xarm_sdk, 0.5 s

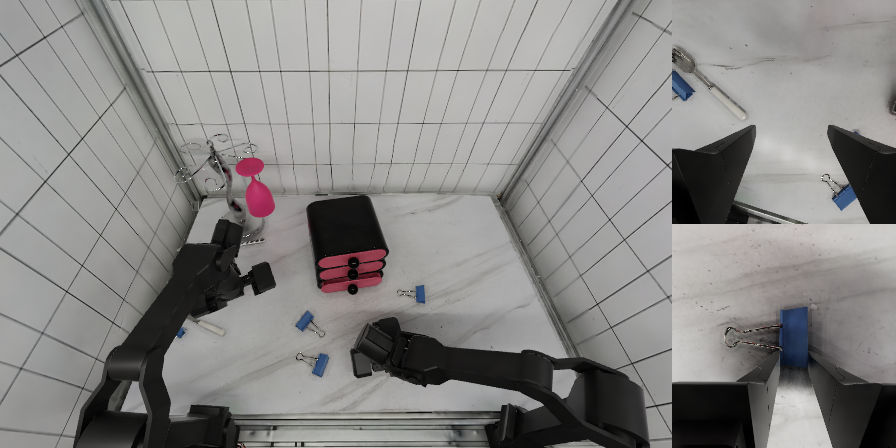R 187 -64 14, 40 8 -91, 18 -98 -1, 21. L 279 292 136, 19 4 -98, 39 -92 4, 67. Camera -41 58 802, 64 0 -77, 0 -100 0
right.set_servo_cartesian([187.2, -63.9, 14.2, -179.2, -24.1, 10.1])
right.set_gripper_position(210)
left.set_servo_cartesian([279.4, 291.9, 135.9, 177.8, -11.1, 23.6])
left.set_gripper_position(661)

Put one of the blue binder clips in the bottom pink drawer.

right.set_servo_cartesian([186.3, -65.5, 35.6, -179.5, -24.3, 10.3])
right.set_gripper_position(109)
left.set_servo_cartesian([279.2, 292.0, 135.7, 177.9, -11.1, 23.6])
left.set_gripper_position(670)
